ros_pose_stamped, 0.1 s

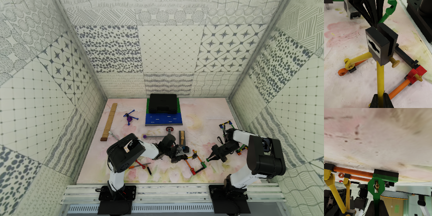R 168 -234 55, -23 66 -71, -87 -47 -16, 6. L 181 -93 48, -14 -86 -50, -99 14 3, 7. Camera -99 53 877, 64 0 -77, -1 -100 -1
right_pose: {position: {x: 0.1682, y: -0.2340, z: 0.0551}, orientation: {x: -0.809, y: 0.449, z: 0.281, w: 0.255}}
right_gripper: {position: 0.0062}
left_pose: {position: {x: 0.1814, y: -0.0933, z: 0.0481}, orientation: {x: 0.575, y: -0.646, z: 0.318, w: 0.387}}
left_gripper: {position: 0.0071}

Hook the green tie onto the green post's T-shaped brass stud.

right_pose: {position: {x: 0.1628, y: -0.2267, z: 0.0533}, orientation: {x: -0.807, y: 0.441, z: 0.296, w: 0.259}}
right_gripper: {position: 0.0000}
left_pose: {position: {x: 0.1812, y: -0.0923, z: 0.0511}, orientation: {x: 0.576, y: -0.647, z: 0.316, w: 0.388}}
left_gripper: {position: 0.0000}
